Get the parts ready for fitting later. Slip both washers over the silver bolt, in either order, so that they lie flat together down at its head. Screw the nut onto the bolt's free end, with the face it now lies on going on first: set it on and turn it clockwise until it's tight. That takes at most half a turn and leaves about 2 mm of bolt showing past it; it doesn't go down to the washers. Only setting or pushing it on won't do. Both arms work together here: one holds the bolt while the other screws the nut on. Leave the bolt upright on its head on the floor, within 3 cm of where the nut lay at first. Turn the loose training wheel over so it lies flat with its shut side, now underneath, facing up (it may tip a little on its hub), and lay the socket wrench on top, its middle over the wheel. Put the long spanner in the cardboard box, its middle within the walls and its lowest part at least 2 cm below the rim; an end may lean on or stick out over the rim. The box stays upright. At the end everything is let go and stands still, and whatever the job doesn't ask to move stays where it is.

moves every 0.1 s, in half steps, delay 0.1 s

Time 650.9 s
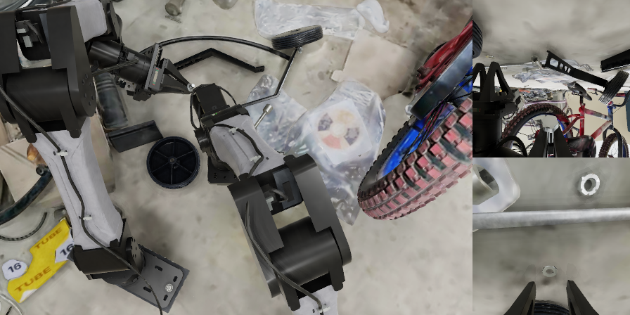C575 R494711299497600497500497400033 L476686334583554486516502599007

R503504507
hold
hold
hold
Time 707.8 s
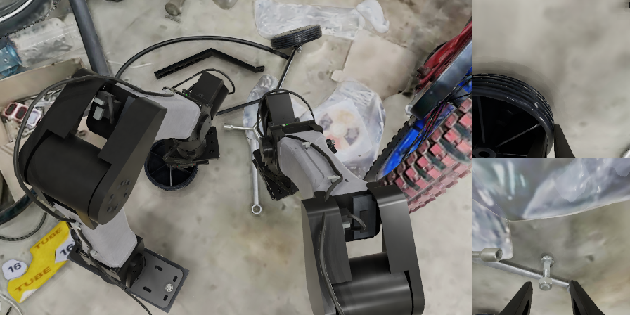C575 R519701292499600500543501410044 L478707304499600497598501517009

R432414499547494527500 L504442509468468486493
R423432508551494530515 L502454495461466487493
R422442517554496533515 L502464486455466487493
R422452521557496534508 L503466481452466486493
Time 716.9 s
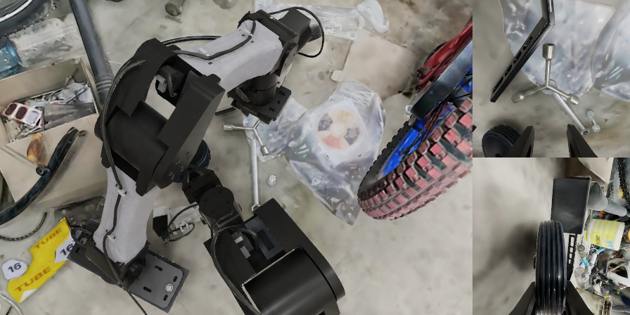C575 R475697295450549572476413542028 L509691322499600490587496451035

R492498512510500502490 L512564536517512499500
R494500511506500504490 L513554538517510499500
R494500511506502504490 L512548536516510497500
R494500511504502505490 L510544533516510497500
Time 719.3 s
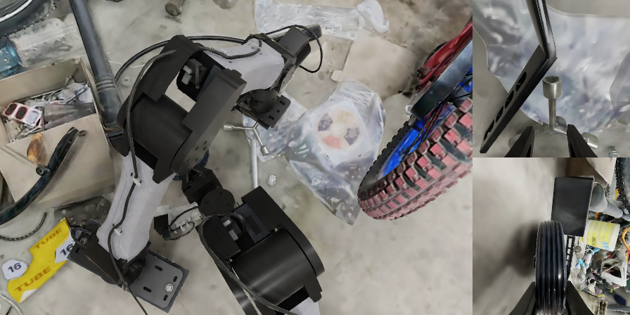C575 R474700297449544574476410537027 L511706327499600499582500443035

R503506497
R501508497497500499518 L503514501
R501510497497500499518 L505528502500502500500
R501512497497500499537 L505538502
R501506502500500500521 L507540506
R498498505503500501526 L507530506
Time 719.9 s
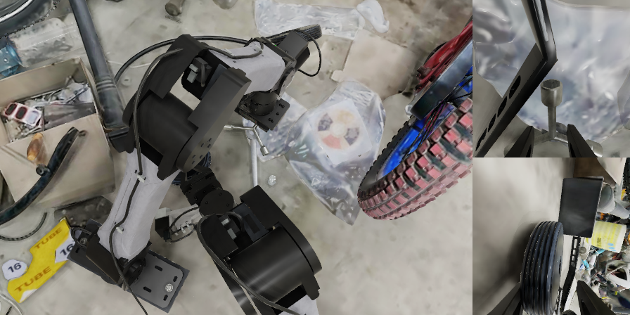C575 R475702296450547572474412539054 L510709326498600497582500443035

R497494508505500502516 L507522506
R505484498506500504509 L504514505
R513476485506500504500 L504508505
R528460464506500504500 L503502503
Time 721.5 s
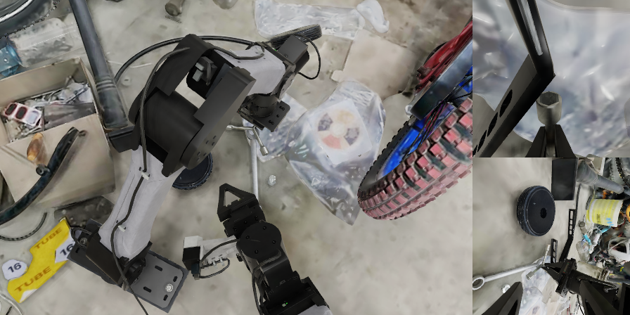C575 R497679278461556573478417552060 L511713326499600498582500443010

R602532424458522479500
R599534423459522481500
R596528425461520482500 L502494495
R591518429464518483500 L503488488
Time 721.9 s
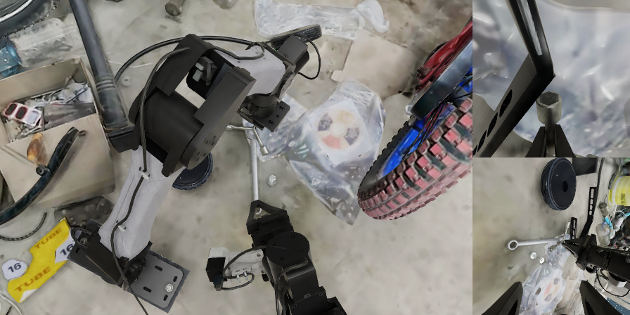C575 R511679269475569568480428566060 L511713326499600498582500443010

R583510435467516484500 L505484482
R551502453478506490500 L502454479
R519500468485498496500 L499426478497496499492
R500498480493492499500 L495400478497494499492
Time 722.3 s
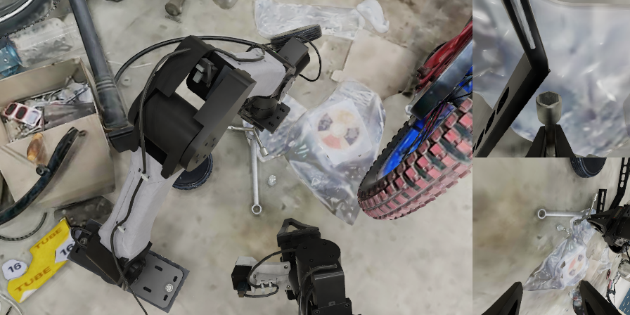C575 R524681262488580559484439578060 L511712325498600499581501442010

R495492493498492501500 L468400477499484498492
R493484503503492503500 L442414467499474498492
R492482508506492504500 L421438454496468502492
R493482510506494504500 L410460459496462502492
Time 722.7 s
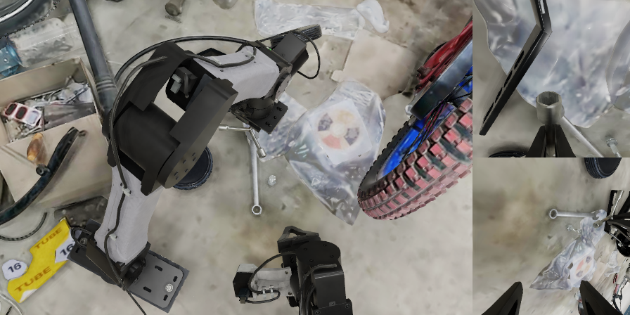C575 R524683259488582555483443581060 L509703323500600501582501443010

R496488506505496502500 L413468466497460499492
R497492503 L418470473501460497492
L455470492506470493492
L459470496509470491492
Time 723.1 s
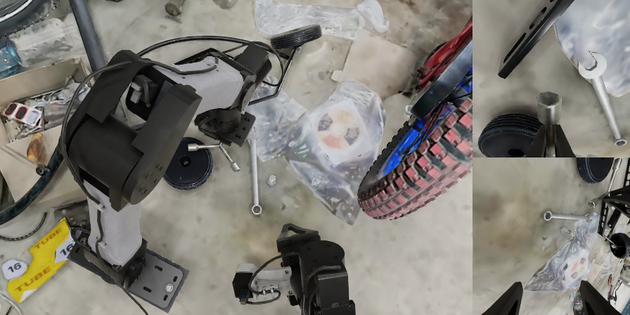C575 R523681260486581557481441579060 L491702313495600494591502459010

L452474495510468493492
L438476488508466494492
L452476495508470494492
L465476500508474494492
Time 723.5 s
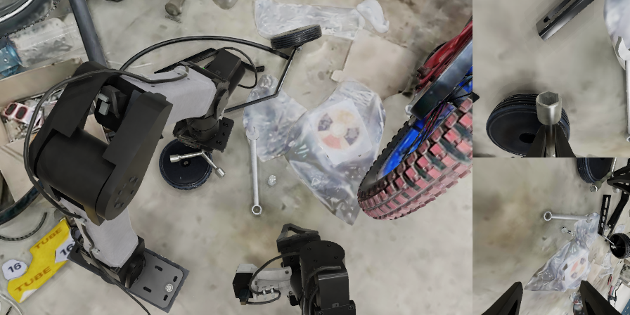C575 R523680260485581557481441579060 L481701309496600495596502471010

L472476501510478493492
L471478500508478494492
L474478501508480494492
L480480504507482495492
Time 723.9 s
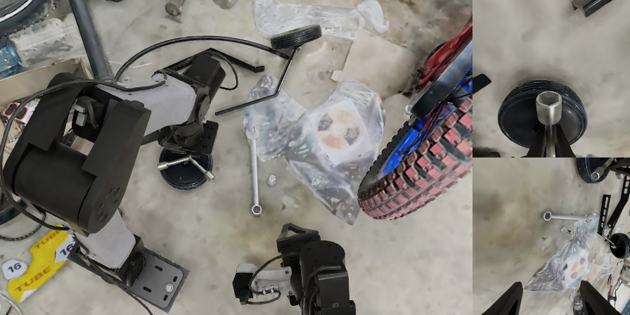C575 R523680260485581557481441578060 L476701306497600495598502479010

L485480506507484495492
L487480506507486495492
L487480506507486495492
L486480504507486495492
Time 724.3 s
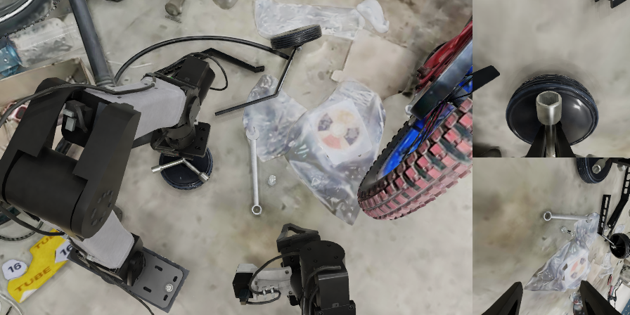C575 R523680260485581557481441578060 L473701305497600495599502483010

L487480506507486495492
L492480508507488495492
L498480510507490495492
L503480512507492495492
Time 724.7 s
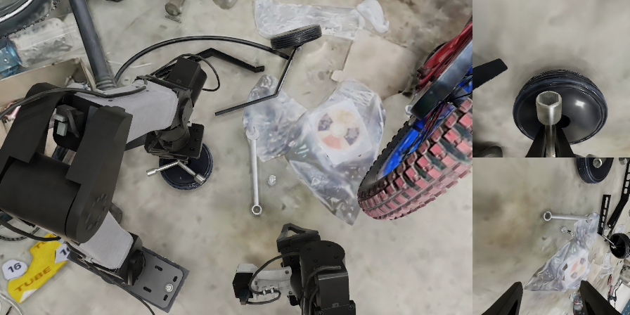C575 R523680260485581557481441578060 L470701304497600495599502487010

L502480510507492495492
L502480510507492495492
L502480510507492495492
L503484507505494496492
L503492503
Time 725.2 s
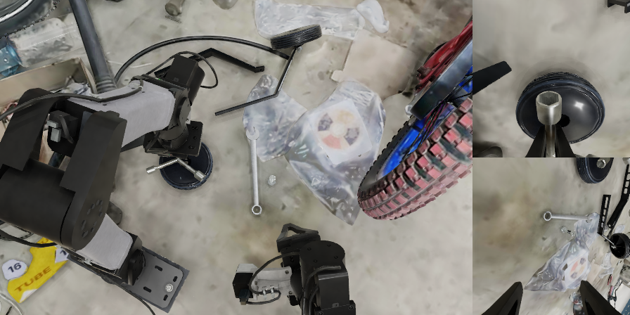C575 R523680260485581557481441578060 L470699306499600499599501489010

L504498498
hold
hold
hold
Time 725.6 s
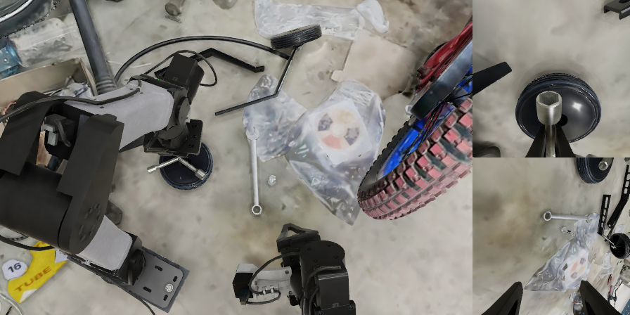C575 R523680260485581557481441578060 L470698306500600499600500490010

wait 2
L508498503
L518498505
L518508505
L513520505
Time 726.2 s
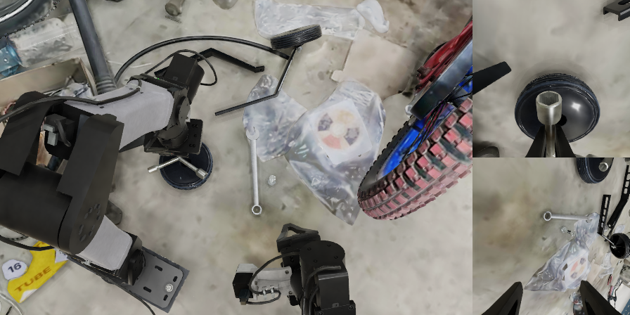C575 R523680260485581557481441578060 L471698306500600499600500491010

L509532500
L508538503
L509536505
L509532505
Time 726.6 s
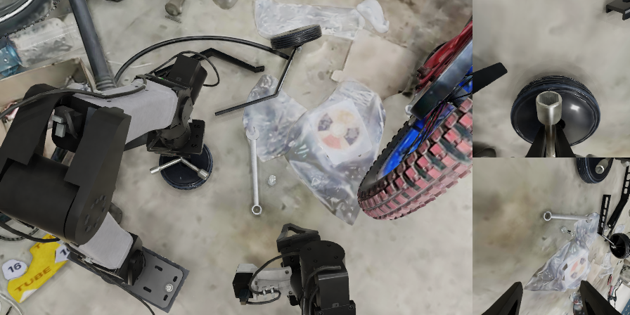C575 R523680260485581557481441578060 L471700306500600498600500492010

L507526501
L505522498
L505520496501504502522
L504520494499504503522
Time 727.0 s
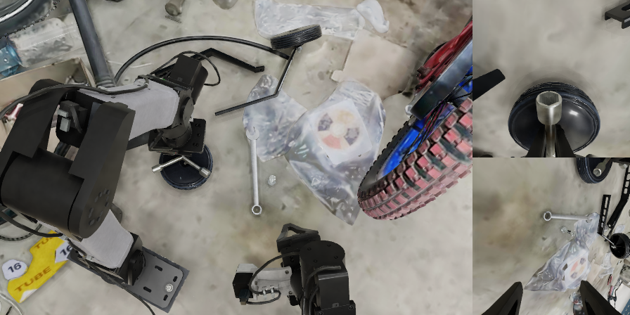C575 R523680260485581557481441578060 L472702307500600499600500492011

L504520494499504503517
L501518493
L498488496
L498460501
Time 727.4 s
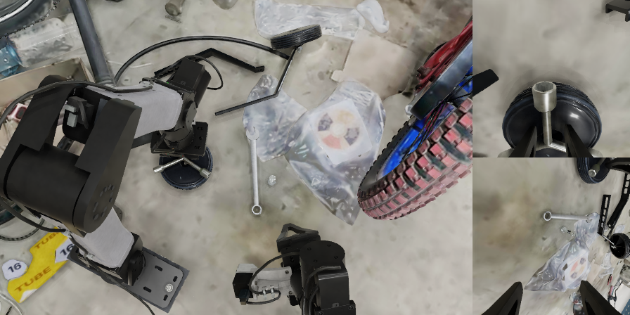C575 R523680260485581557481441578060 L472704306500600498600500491030

L528440499500496500500
L557424496500494500500
L583438496500490500500
L586458491501486502500
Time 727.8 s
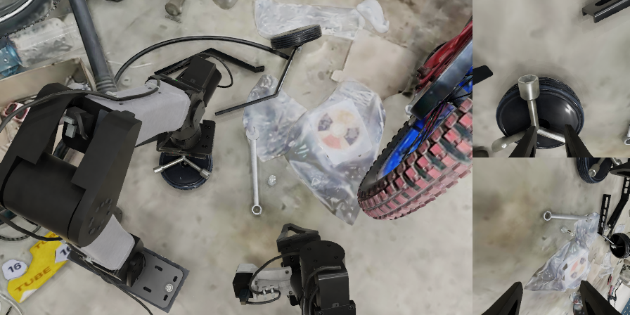C575 R523680260486581557481441578060 L476700306500600499600500490030

L570476484497482503500
L567486483495482504500
L572494485493480505500
L571494488495482504500
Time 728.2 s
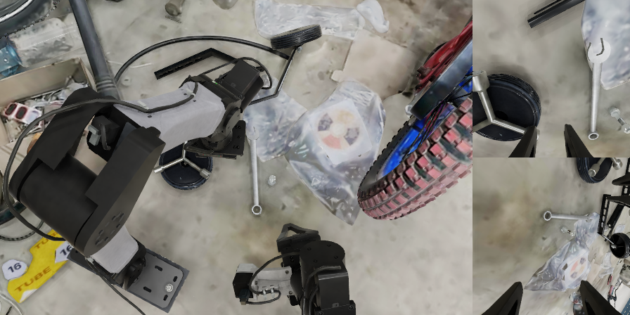C575 R523680260486581557481441578060 L492696305501600501600499493030

L571502488495482504500
L564510491495482504500
L560516491495484504500
L537508495497486503500
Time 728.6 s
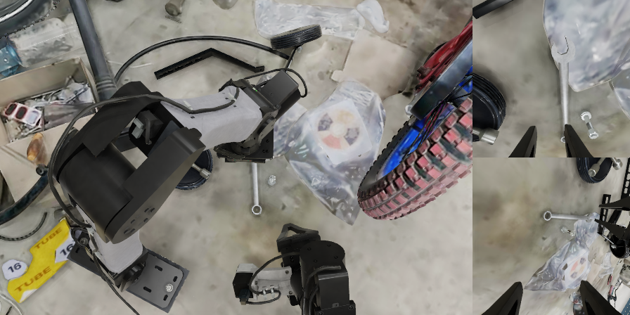C575 R523680260486581557481441578060 L505698303500600500600500499030

L522512499498490501500
L511518506500492500500
L510526509
L511526510
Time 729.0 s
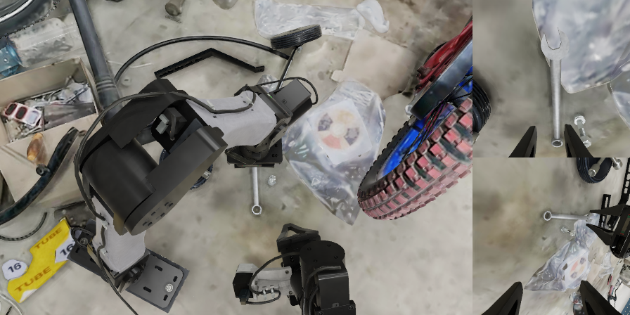C575 R523680260486581557481441578060 L507702301498600498600502503030

L510522509
L510518507
L506518504
L504520500
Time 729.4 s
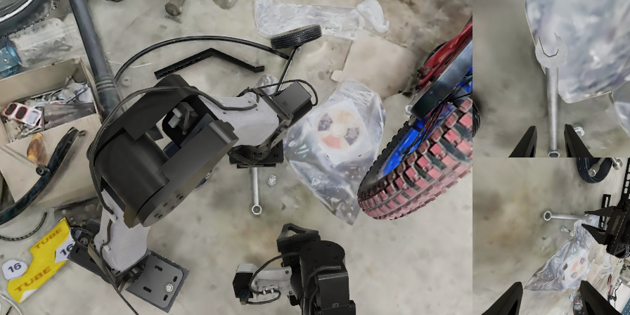C575 R523680260486581557481441578060 L509705302499600499600501504030

L502520499
L501518497
L499512498
L499506498
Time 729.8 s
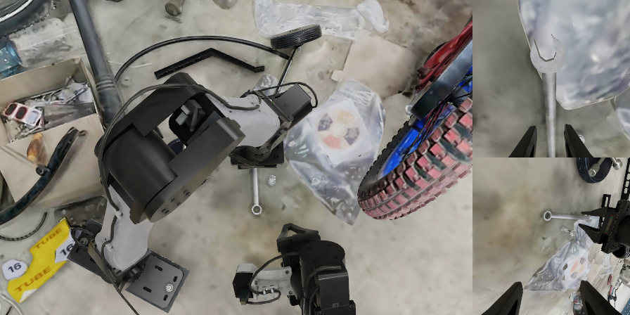C575 R523680260486581557481441578060 L509708303500600499600500504030

L499504498
L497504497
L497504497
L497504497
L497502497
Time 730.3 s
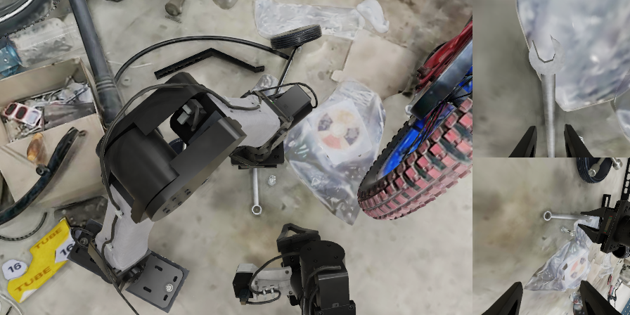C575 R523680260486581557481441578060 L509708303500600499600500504030

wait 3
L500512496498498501500
L499524494
L499532494
L501532497
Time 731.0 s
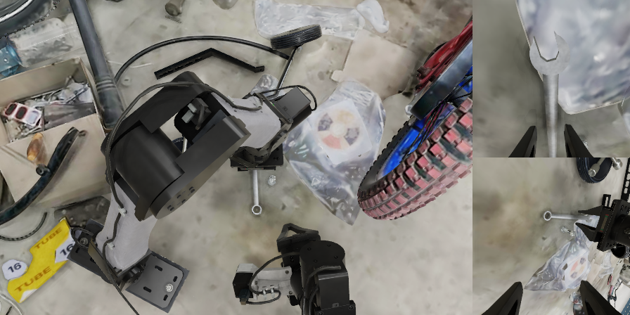C575 R523680260486581557481441578060 L508711302498600498600502505030

L506522504
L510516507
L507512506
L506512504
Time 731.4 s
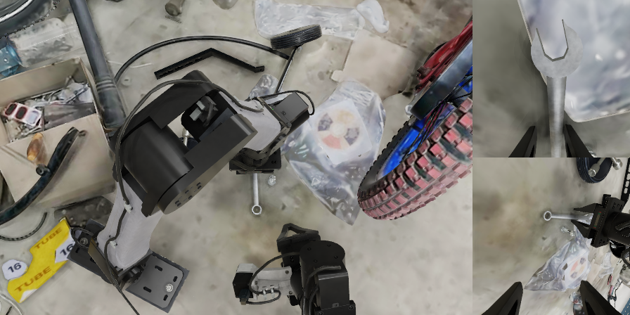C575 R523680260486581557481441578060 L508713301498600497600503505030

L506510504
L506506504
L506508504503498497471
L506508504503498497471
L501508502502498499489
L498508501501498502490
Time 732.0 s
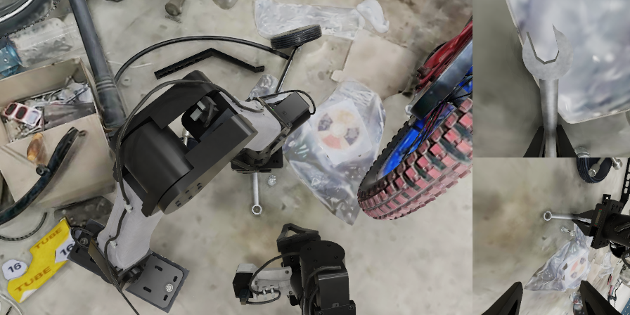C575 R523680260486581557481441578060 L509713301500600498600500505012

L496508502501498502490
L496508502
L496508500
L496508500
L496482500
L496456500
L495412502
L492366506501502502490
L469340525504512498490
L450334546505522496490
L426370555504532498490
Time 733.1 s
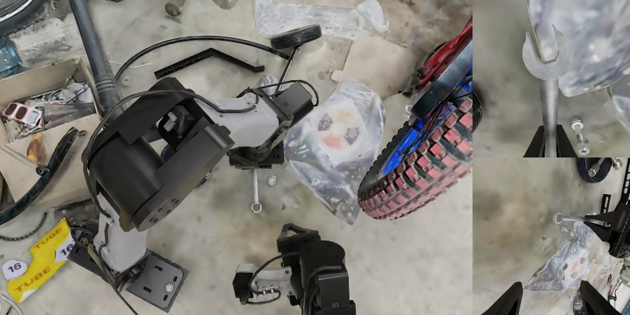C575 R523680260486581557481441578060 L508701302500600499600500504012

L413404550501538502490
L416426542501544502490
L444436527503538501490
L449432533505538498490
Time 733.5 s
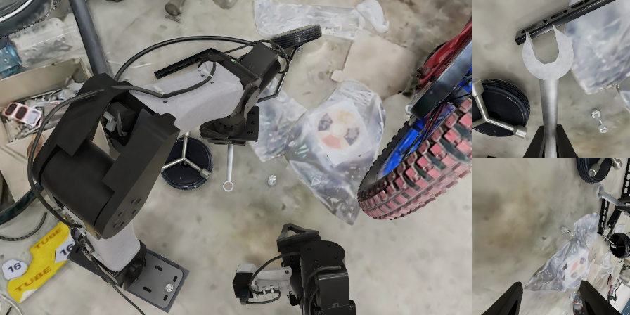C575 R523680260486581557481441578060 L495692310500600498600500494012

L446430541507540497490
L434426553508542494490
L449430547510534493490
L452428545510538493490
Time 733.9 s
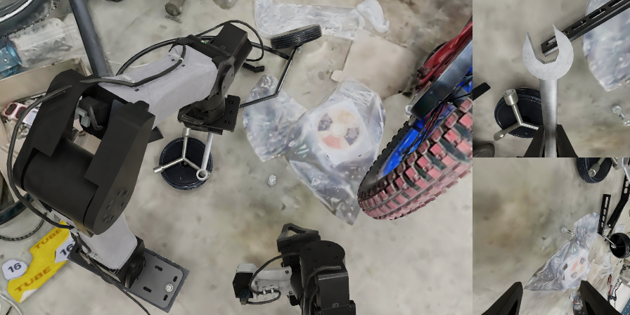C575 R523680260486581557481441578060 L486689316500600498598500481012

L448426545510542493490
L438422554510544493490
L450428544510534493490
L452430539508538494490
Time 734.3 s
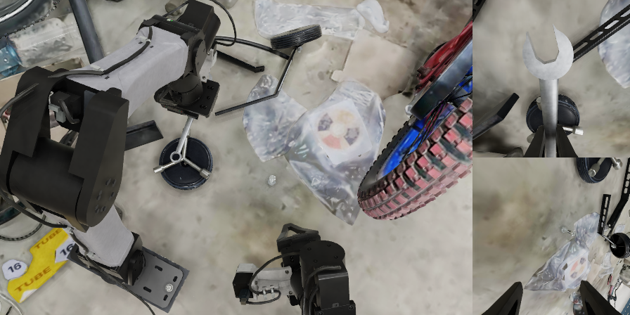C575 R523680260486581557481441578060 L476685323501600500595499468012

L449430538507540495490
L437426545508544492490
L449436538507534495490
L449446529504538494490
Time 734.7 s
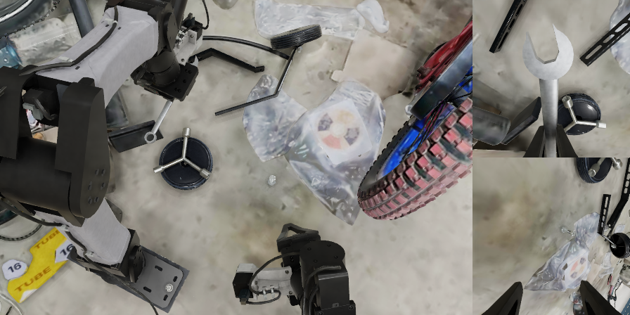C575 R523680260486581557481441578060 L467679330502600503590499456012

L448452525500540496490
L436448533499544494490
L446452526502534495490
L445452520502536495490
